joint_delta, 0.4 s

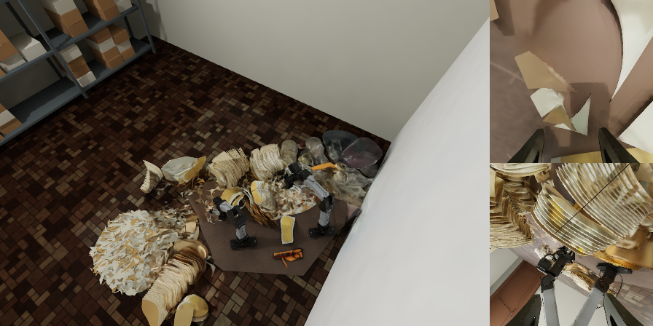R joints 30 104 109 -66 -34 88, 320 -15 291, 7 69 -72, -73 -45 -51, 61. L joints 28 95 50 -44 0 -43, 232 435 23, 2 1 -100, 95 -32 1, 54. Camera -552 382 1973, 55 -8 -83, -15 -99 0

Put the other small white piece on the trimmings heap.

R500500500500500500501 L501524504507500501501
